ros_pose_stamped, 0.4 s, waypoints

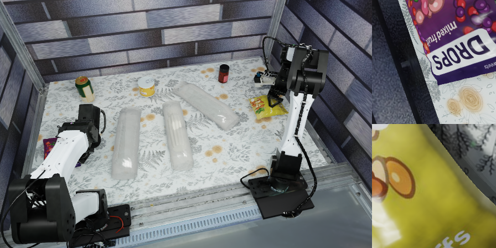R 381 -462 40, 2 7 -100, 78 -63 -2, 94. L 208 389 133, 36 64 -67, -35 -57 -74, 34. Camera -355 103 851, 63 -14 -76, -21 -98 0
right_pose: {position: {x: 0.3811, y: -0.4619, z: 0.0403}, orientation: {x: -0.902, y: -0.430, z: -0.026, w: 0.026}}
right_gripper: {position: 0.0942}
left_pose: {position: {x: 0.2079, y: 0.3889, z: 0.1330}, orientation: {x: -0.882, y: 0.243, z: -0.098, w: 0.392}}
left_gripper: {position: 0.0338}

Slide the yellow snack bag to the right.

right_pose: {position: {x: 0.4123, y: -0.4671, z: 0.0347}, orientation: {x: -0.907, y: -0.419, z: -0.029, w: 0.013}}
right_gripper: {position: 0.0941}
left_pose: {position: {x: 0.2075, y: 0.3890, z: 0.1329}, orientation: {x: -0.883, y: 0.242, z: -0.098, w: 0.391}}
left_gripper: {position: 0.0344}
